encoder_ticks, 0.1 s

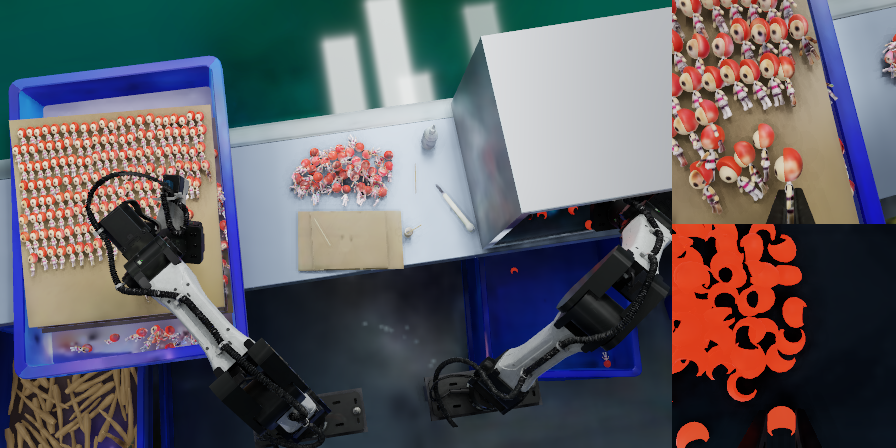R joints -51 118 74 -26 -23 -47, 328 -466 17, 51 1 -86, 0 -100 -1, 17. L joints 35 98 81 -53 25 43, 357 327 159, 49 -17 -85, -24 -97 6, 5. Camera 29 110 1413, 23 -3 -97, -15 -99 0
1468,3392,2888,1756,1782,1512,17,2444,3163,2965,1447,2329,2542,5

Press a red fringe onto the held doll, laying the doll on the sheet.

1460,3363,2882,1740,1765,1509,16,2444,3163,2965,1447,2329,2542,0
